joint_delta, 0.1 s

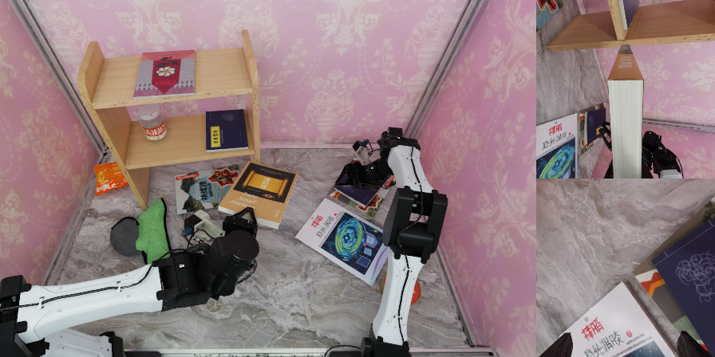R joints -11 131 117 -67 -33 -16, 490 -309 97, 23 50 -83, 20 -86 -47, 70. L joints -70 81 65 -10 -53 -107, 259 -12 284, 94 -22 -27, 24 -15 96, 15. Camera -121 -53 877, 63 0 -78, 0 -100 0

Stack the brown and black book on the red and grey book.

R502461477528582587501 L490459533364441489485
